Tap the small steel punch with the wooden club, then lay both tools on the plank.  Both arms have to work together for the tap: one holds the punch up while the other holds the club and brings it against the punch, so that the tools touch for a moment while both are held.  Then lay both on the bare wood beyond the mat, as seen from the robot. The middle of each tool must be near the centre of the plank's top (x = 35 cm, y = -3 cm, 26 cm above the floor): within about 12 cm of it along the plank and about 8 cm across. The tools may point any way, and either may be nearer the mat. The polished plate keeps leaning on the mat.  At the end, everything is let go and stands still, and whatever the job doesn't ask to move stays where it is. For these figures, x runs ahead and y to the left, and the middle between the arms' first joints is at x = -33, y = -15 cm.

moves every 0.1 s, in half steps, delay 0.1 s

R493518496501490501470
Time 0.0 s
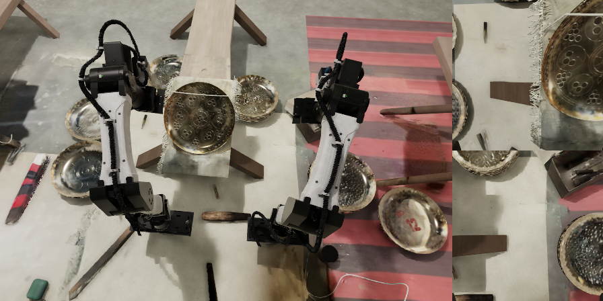C563 R561664360507587549599499489094 L441666374500589547599505490094

R488536490503482503470
R479558484504470504484
R472558482511460506500
R472538491515462505500
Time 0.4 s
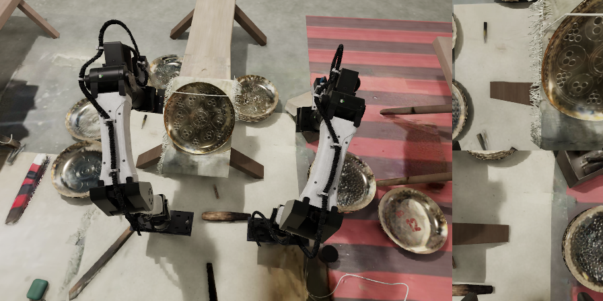C563 R559675356500590544600502497065 L441666374500589547599505490094

R470538495518458505500
R468544498520454506500
R472540496517460506500
R468542495517458506500
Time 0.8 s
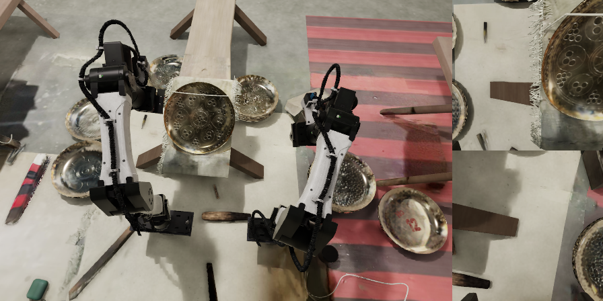C563 R557684353490589545599505512065 L441666374500589547599505490094

R465544495518454508500
R468542492515460508500
R466546490517458509500
R466550490518456508500
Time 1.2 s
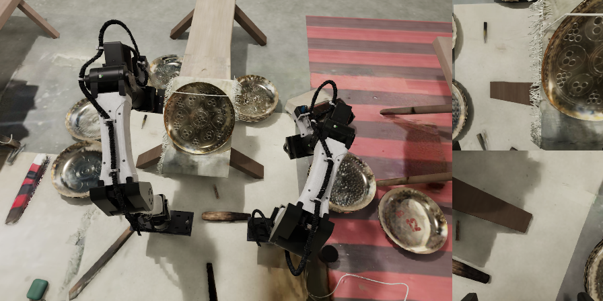C563 R554694350478588543595509529065 L441666374500589547599505490094

R468546489517460509500
R466548488517458509500
R464550488517456509500
R465548486515460510500
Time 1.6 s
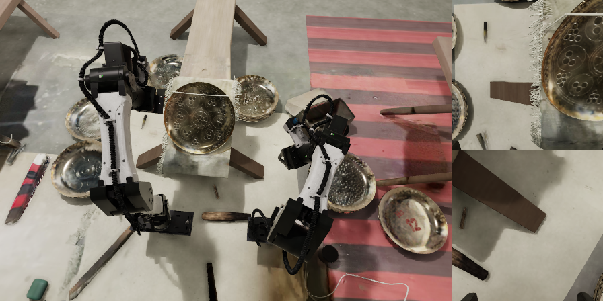C563 R551706346467586539587512547065 L441666374500589547599505490094

R465552483514460512500
R465558483512458513500
R465556483509462513500
R465558480509460513500
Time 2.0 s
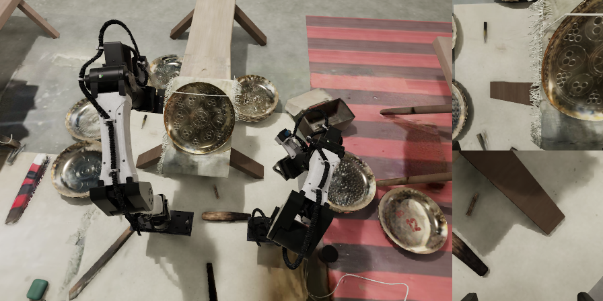C563 R548715342458584534578515561065 L441666374500589547599505490094

R464560479512460513500
R465556478511464514500
R465558475509462516500
R465558475509462516500
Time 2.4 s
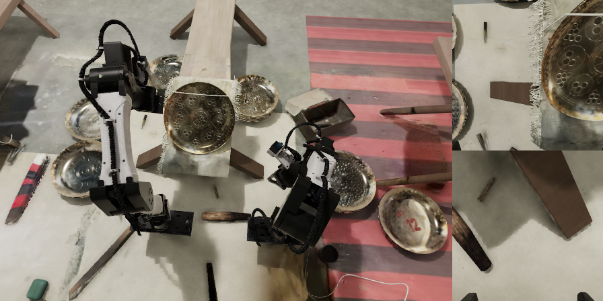C563 R544727337448582525564518575065 L441666374500589547599505490094

R467554476509464516500
R464558471509464516500
R465554475511464514500
R464550473508466514500
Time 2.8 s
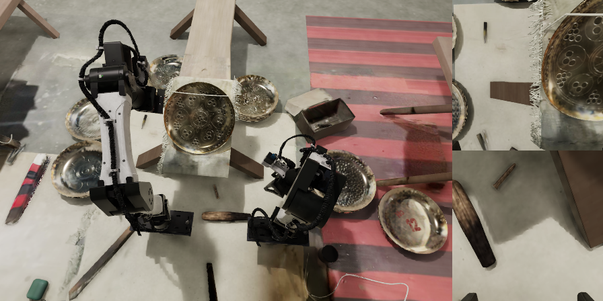C563 R542739333441579515549521584065 L441666374500589547599505490094

R471532481508474512500
R472524485508478512500
R474520484505482511500
R472520479501482513500
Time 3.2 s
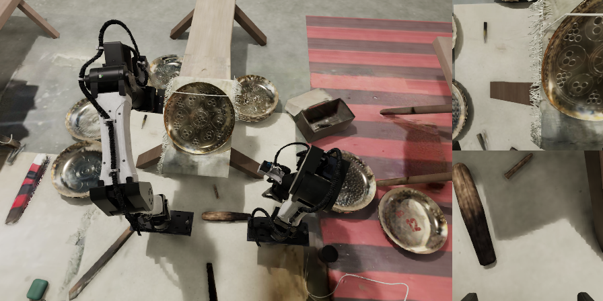C563 R541744331439578511540519590065 L441666374500589547599505490094

R474516478500484514500
R475510479501488513500
R475508479498488513500
R474506478498490513500
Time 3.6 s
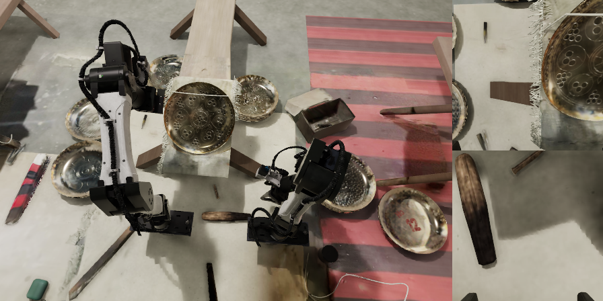C563 R540749330437577507533518593065 L441666374500589547599505490094

R474506478495490513500
R474506478495490513500
R477500481495492513500
R478496482497494511500
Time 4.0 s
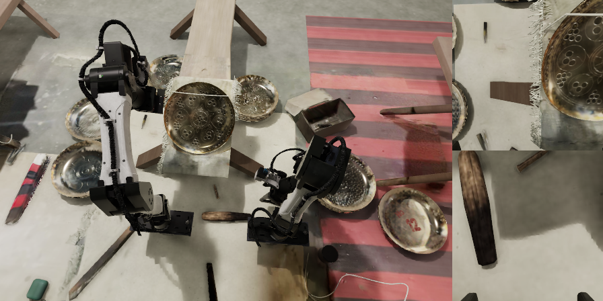C563 R539751329436577505530519594065 L441666374500589547599505490094

R481492482495496510500
R479490481494498511500
R479490481494498511500
R479490481494498511500
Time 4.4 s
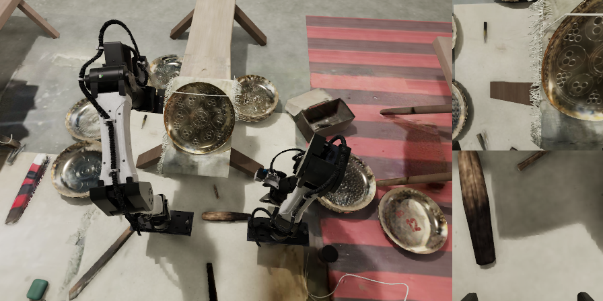C563 R539752329436577505528518594065 L441666374500589547599505490094

R481490482494498511500
R483490485493500510500
R486492485493500507500
R489492488493500507500
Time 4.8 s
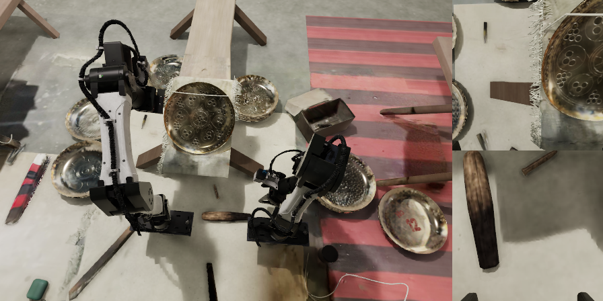C563 R538751328434575504527518595065 L441666374500589547599505490094

R493494490496502504500
R497496494
hold
hold
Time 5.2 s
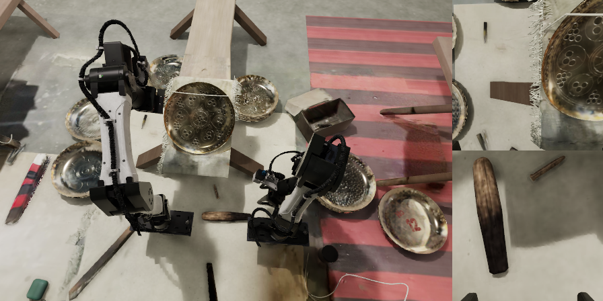C563 R536750326432573502526522594065 L441666374500589547599505490094

R503500503
R503500503
R503500503
R503500503
R503500503
R503500503
R503500503
R503500503
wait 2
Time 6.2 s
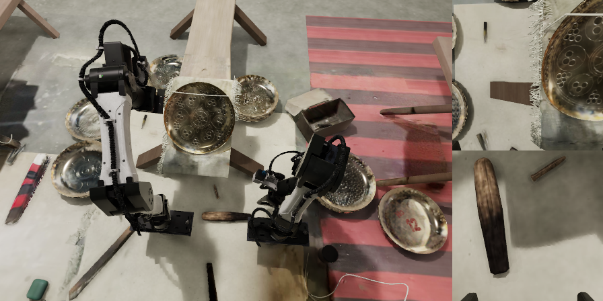C563 R536750327432573502527521594065 L441666374500589547599505490094

hold
R486522497500494503500
R471540492498488507500
R454560480498482510500
R446568477501478513500
R450566481505480511500
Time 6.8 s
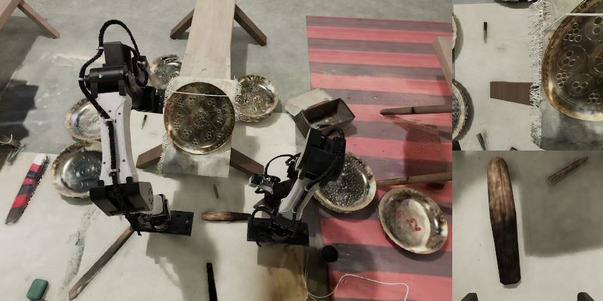C563 R531755322429570494519527594065 L441666374500589547599505490094

R449564487511482512500
R448564486515484513500
R452556487515486510500
R455550487518488510500
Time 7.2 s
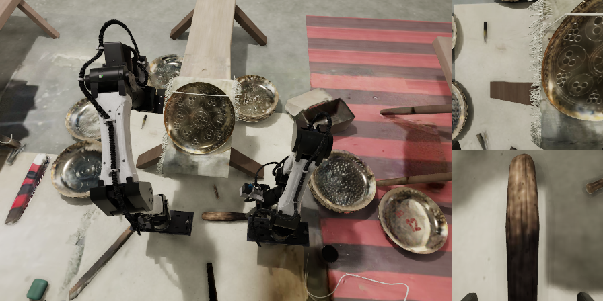C563 R522765315425564483503529596065 L441666374500589547599505490094

R460544499524490511500
R465538503524492511500
R469532505524494511500
R473528509525496509500
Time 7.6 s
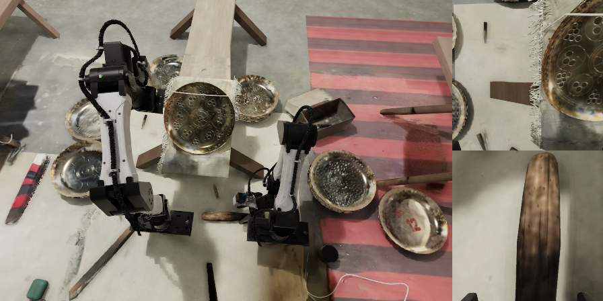C563 R518770313424563482496523597065 L441666374500589547599505490094

R477522508522498509500
R481520509520500509500
R483518511518500508500
R486516508517498506500
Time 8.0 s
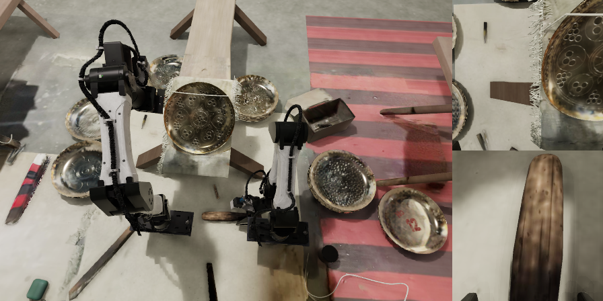C563 R515774313422562486493514599065 L441666374500589547599505490094

R487514504514498506500
R489512502511500506500
R490512501508500506500
R492508500506500503500
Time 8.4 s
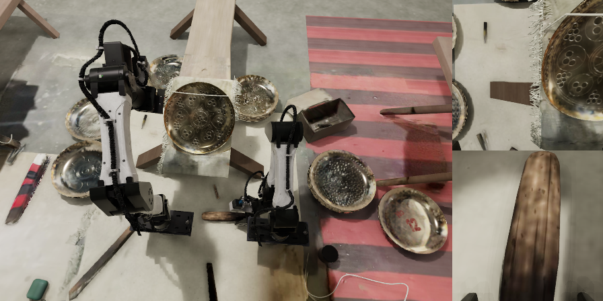C563 R514776313422561488492509599065 L441666374500589547599505490094

R492506500
R494504500
R494502497
R495502494
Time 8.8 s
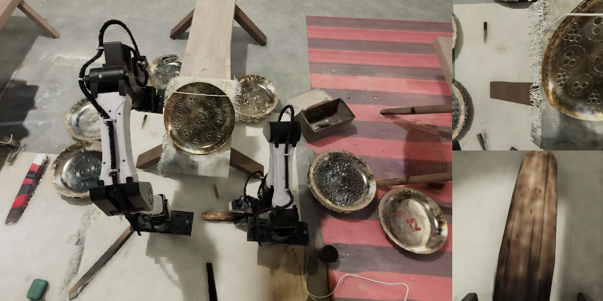C563 R514777314422561489492507599065 L441666374500589547599505490094

R495502494
R496502493
hold
hold
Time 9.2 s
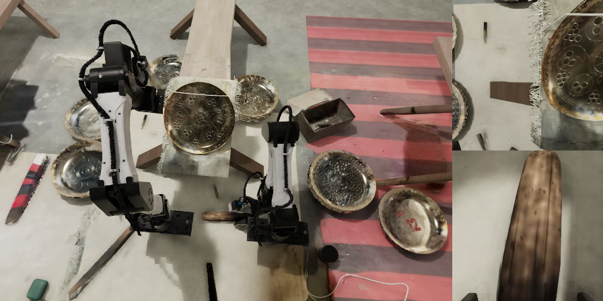C563 R513777313421561489492508599065 L441666374500589547599505490094

hold
hold
hold
hold
